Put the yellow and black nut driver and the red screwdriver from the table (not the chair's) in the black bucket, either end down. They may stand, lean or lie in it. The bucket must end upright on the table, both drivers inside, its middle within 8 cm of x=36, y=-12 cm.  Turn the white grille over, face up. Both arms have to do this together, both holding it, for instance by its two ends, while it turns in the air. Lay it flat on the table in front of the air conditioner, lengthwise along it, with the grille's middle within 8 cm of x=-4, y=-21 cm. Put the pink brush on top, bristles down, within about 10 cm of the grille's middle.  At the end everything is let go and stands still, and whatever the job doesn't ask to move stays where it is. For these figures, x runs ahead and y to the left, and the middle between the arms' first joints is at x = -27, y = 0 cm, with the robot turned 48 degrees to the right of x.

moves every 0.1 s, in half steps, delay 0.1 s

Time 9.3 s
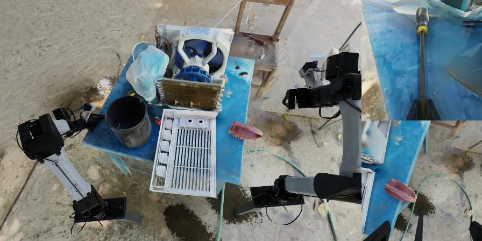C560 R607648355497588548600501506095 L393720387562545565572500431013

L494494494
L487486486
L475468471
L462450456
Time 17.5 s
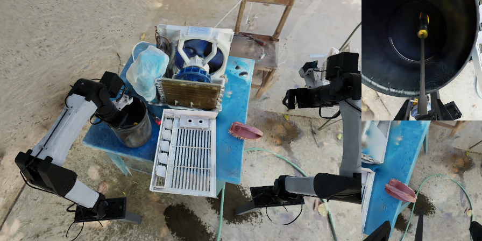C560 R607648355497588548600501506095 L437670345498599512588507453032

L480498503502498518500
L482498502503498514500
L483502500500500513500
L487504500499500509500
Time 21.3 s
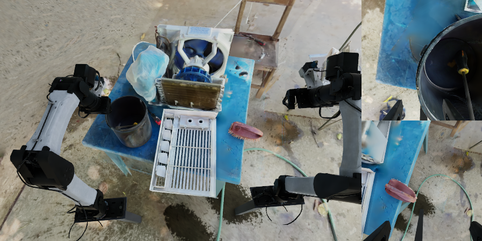C560 R607648355497588548600501506095 L418671363501596529600501495050

L501498504
hold
hold
hold
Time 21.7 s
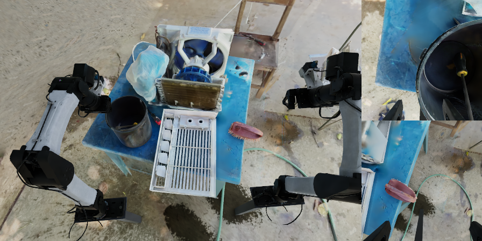C560 R607648355497588548600501506095 L418671364502595530600500494050

hold
L499512503
L498524507
L498548511
L498566518
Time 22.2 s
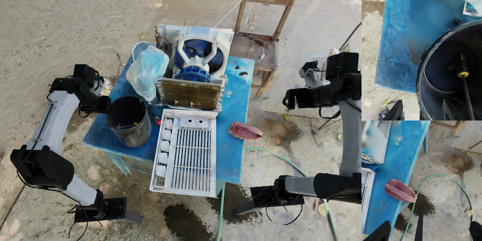C560 R607648355497588548600501506095 L418674364502596529600500494050

L498570524
L498568530
L499558532
L499550528
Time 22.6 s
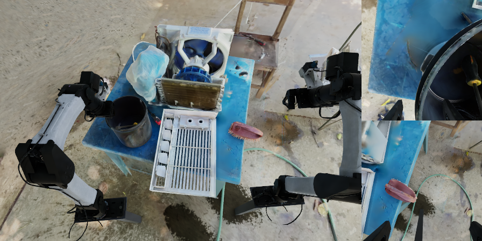C560 R607648355497588548600501506095 L417685366501596528600500494050

L501530521
L501516515
L501506508503500501460
L501506504500500500460
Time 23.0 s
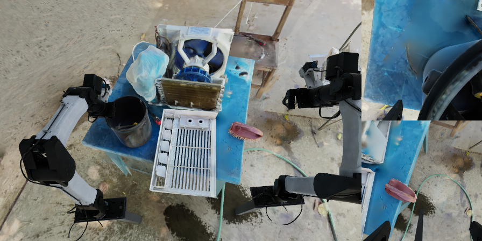C560 R607648355497588548600501506095 L417688369501595530600500494030

L500508500498500501470
L499508498498500501490
L497508499497500503495
L499508498496500501495
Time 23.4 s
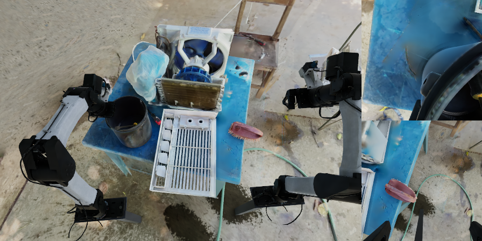C560 R607648355497588548600501506095 L418688369502595530600500494007

L499506498498500501495
L499492498
L499478498
L496452501
L492424503
L469420519
L446418534
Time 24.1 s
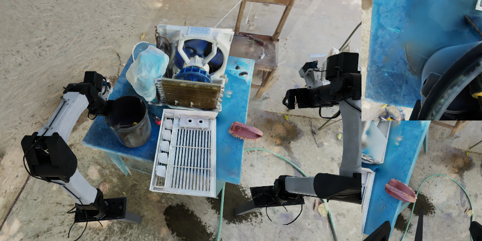C560 R607648355497588548600501506095 L416686370500597524600502492007

L432428549509498497495
L432434560515500495495
L458436549519502493495
L464440549521504493495
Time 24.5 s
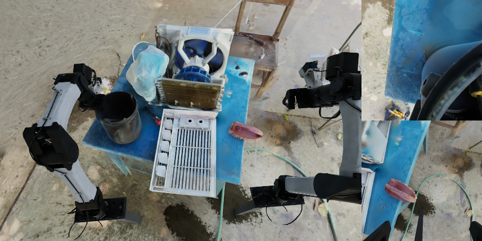C560 R607648355497588548600501506095 L403686377498598521600503495006

L463440551519504493495
L471440546518502492495
L461442552519500493495
L459442548520500495495
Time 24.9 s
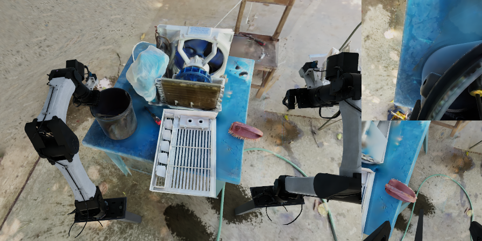C560 R607648355497588548600501506095 L397686382499598521600502493006

L461442547520500495495
L476442536520500495495
L481440530518498496495
L486440526518498496495
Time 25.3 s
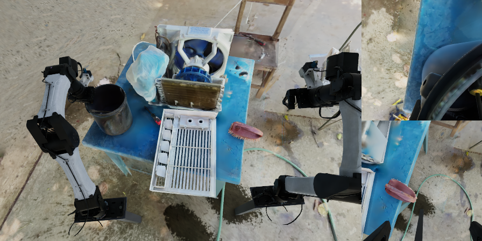C560 R607648355497588548600501506095 L391687387500598521600502493006

L484440527518498496495
L481442526518498496495
L483442525518498496495
L484442522518498496495
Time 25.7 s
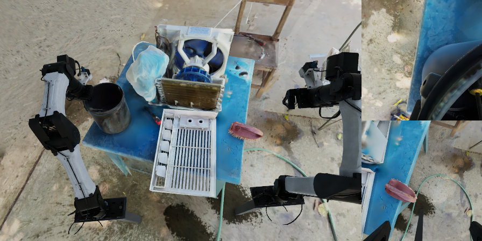C560 R607648355497588548600501506095 L388687390500598521600501492006

L488442519518496496495
L488442519518496496495
L491442518518496496495
L494440515518496498495
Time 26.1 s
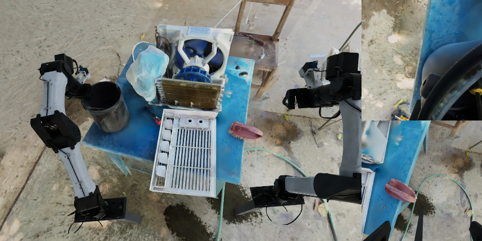C560 R607648355497588548600501506095 L386687392501598521600501492006

L498440511518496498495
L501440510518496498495
L501440510518496498495
L501440510518496498495
L501442510518496498495
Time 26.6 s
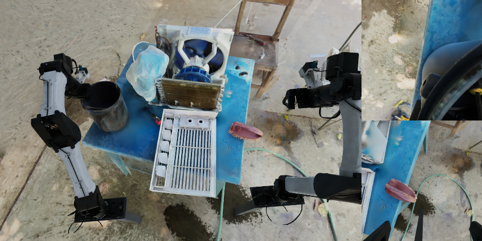C560 R607648355497588548600501506095 L385687392500598521600502492006

L503444509518498496495
L511450509514498493495
L519456506514502493495
L523466505510502492495
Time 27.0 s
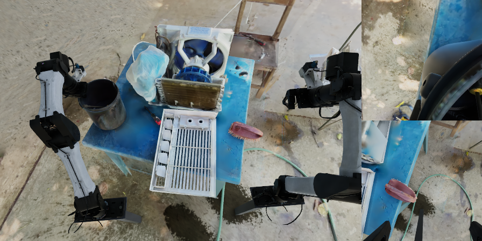C560 R607648355497588548600501506095 L382683393498597526600504495006

L522480501506504492495
L519486500504504492495
L513488500502502495495
L508488499
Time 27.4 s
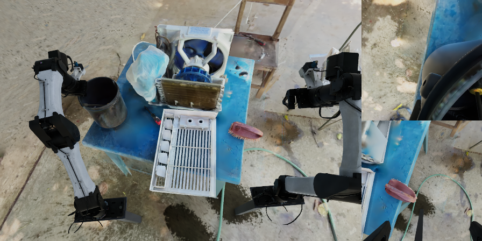C560 R607648355497588548600501506095 L384682393501596526600501494006

L504488501
L503490503
L501494504
hold
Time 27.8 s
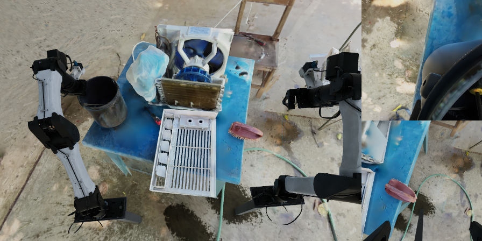C560 R607648355497588548600501506095 L384680393501596528600500494006

L501504504
L501508502
L501510502
L501510502
L501516502
L501524502
L499534503
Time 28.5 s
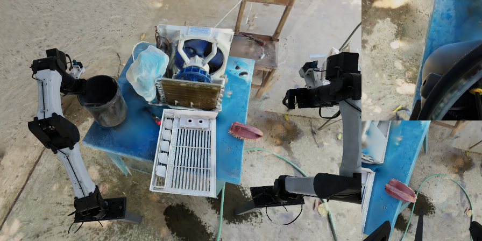C560 R607648355497588548600501506095 L385680393501596528600500494006

L498534501
L498524501
L497506503507500502495
L496498506508500504495
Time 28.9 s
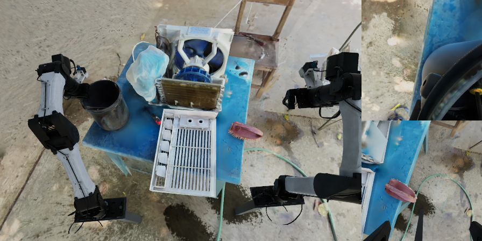C560 R607648355497588548600501506095 L385687392502597525600499494006

L496496506508500504495
L497504503507500502495
L498512501
L497516499
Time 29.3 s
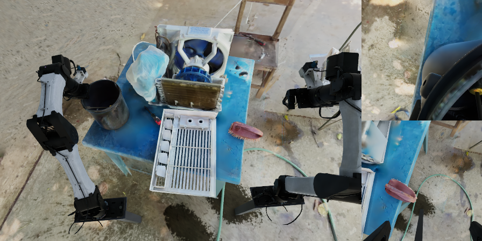C560 R607648355497588548600501506095 L385687393501596528600500494006

L498516501500500500540
L498516501498500501540
L490526497494500506529
L475560488481500513500
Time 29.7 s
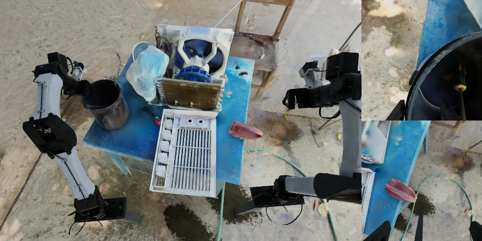C560 R607648355497588548600501506095 L389677395508591540600495493046

L469588483474498516500
L466596482470498517500
L466596482470498517500
L467586484472498516500
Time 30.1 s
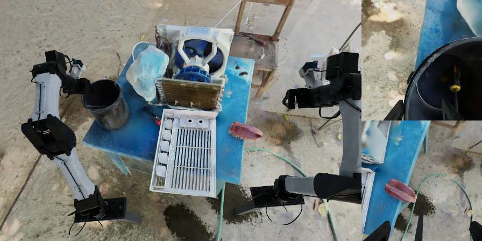C560 R607648355497588548600501506095 L388679395508592538600495493048

L471570485477498514500
L478540484485498512500
L483512489493498511500
L488496496498498507500
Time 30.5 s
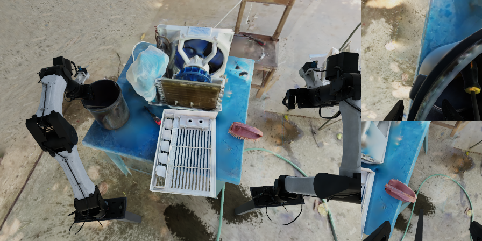C560 R607648355497588548600501506095 L386689393503596529600499493048

L493494498
L497494499
L501494502
L501494502
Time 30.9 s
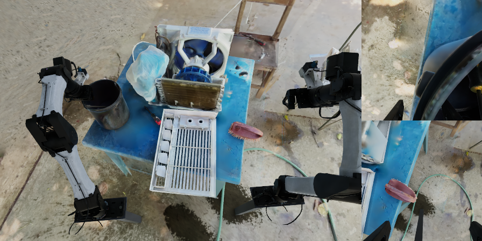C560 R607648355497588548600501506095 L385689393501596528600500494048

L501494504
L501494504
L501494504
L501494502
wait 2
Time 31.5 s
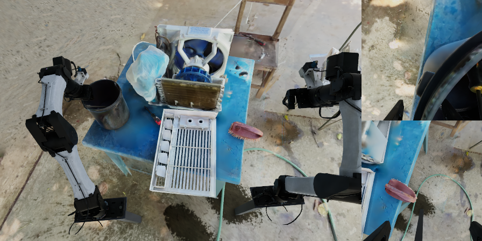C560 R607648355497588548600501506095 L385688393501596528600501494048

hold
L500476494
L500454487
L502416474
L503392459
L514396432503498497500
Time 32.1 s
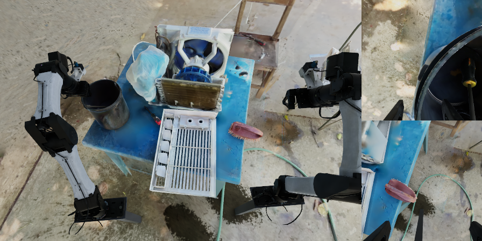C560 R607648355497588548600501506095 L385675392500594533600502494048

L524418409505496496500
L539452398502496495500
L543442417516494499500
L547442439525494500500
